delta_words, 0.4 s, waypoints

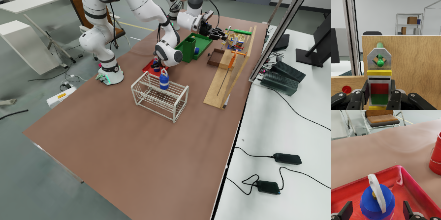R -81 693 987, -44 61 66, 83 1 56, 88. L 379 431 894, 84 12 -53, -53 -1 -85, 37. Camera 757, -1 80 59, 100 1 0

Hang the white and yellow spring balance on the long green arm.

R right 0 tipaway 0 open 1 L right 5 down 5 near 4 tipaway 0 close 37
